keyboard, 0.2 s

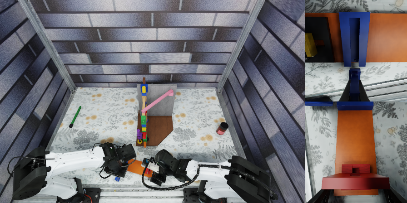R -2 860 238, -58 80 17, 27 -1 96, 86. L -171 839 222, 0 100 -1, 96 0 -28, 10. Camera 875, 0 77 64, 100 0 0

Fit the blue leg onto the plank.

R> x40 L> x10
